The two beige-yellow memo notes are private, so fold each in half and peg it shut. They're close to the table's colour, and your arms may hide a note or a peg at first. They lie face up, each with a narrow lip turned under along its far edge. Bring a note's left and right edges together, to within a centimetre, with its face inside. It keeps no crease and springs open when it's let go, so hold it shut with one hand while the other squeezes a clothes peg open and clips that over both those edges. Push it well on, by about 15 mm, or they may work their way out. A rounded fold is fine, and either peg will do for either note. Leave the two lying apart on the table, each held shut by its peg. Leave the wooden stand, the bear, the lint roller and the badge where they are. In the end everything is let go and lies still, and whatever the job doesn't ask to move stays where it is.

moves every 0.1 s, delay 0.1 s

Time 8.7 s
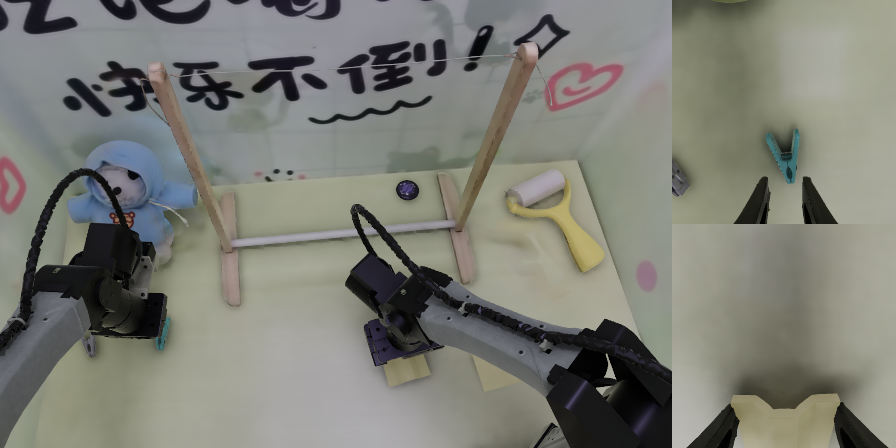C564 R523712295501600499597499525068 L422701302503599511600498496025

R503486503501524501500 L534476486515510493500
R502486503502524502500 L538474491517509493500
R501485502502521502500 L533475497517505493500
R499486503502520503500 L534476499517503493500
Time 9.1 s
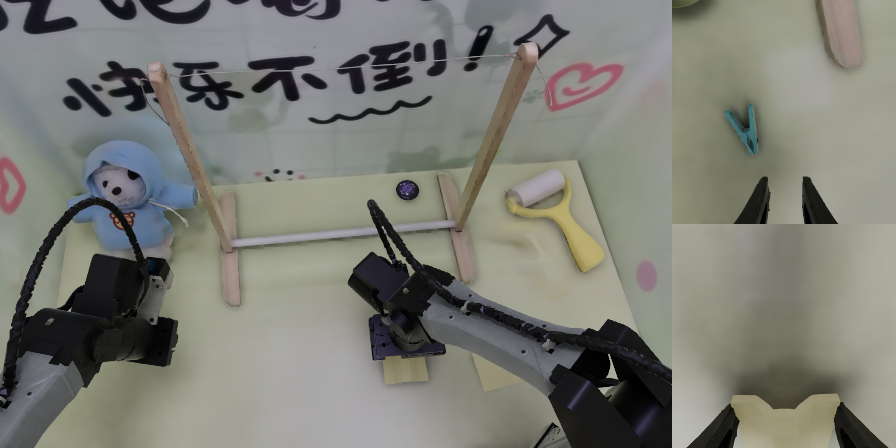C564 R524711295502600498600498506068 L433694295511597524598493483025

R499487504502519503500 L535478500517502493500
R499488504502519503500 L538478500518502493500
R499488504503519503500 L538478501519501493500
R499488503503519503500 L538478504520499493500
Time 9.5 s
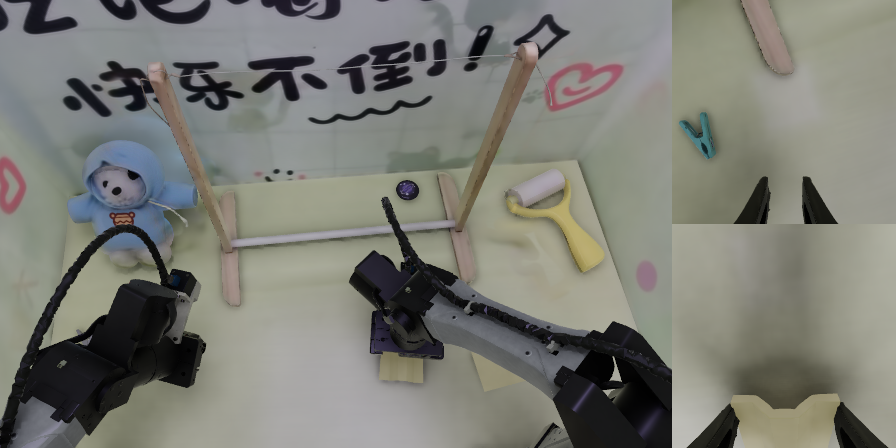C564 R524711295501600498599499489068 L446690291520592534596489473025

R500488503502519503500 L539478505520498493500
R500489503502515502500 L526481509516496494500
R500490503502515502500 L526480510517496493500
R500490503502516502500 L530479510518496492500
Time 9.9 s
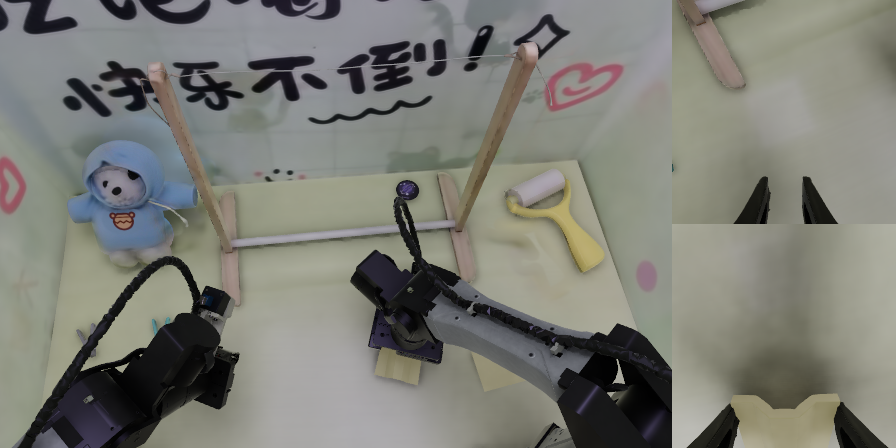C564 R525710295500600499597500474068 L458687288527586543593488466025

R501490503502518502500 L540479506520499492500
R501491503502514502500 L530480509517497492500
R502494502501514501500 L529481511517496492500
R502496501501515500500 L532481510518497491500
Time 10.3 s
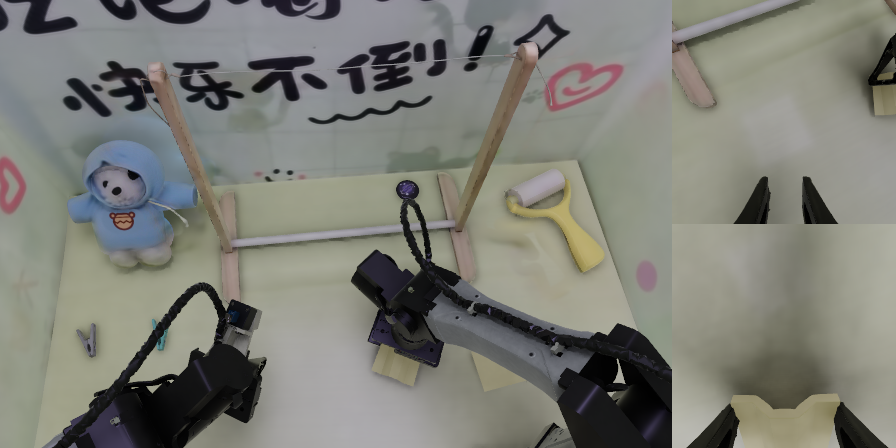C564 R525710295500600499593499462068 L469685286532579552591488461025

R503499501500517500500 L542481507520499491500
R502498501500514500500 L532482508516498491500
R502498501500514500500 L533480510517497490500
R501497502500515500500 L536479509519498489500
